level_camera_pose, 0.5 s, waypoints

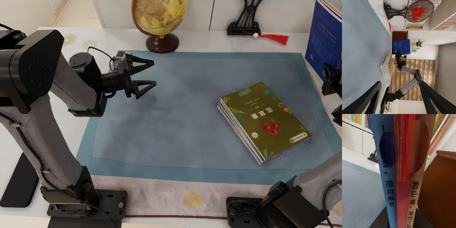R 505 443 443, -6 6 100, 93 -36 7, 18. L -72 418 395, 96 2 28, 1 -100 4, 80. Camera 548, -2 86 51, 100 2 0
R626611361494506600593464507018 L482605349596502528501400504080

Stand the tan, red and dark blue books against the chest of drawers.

R646611358506497600600500494000 L482606349596503527501400506081
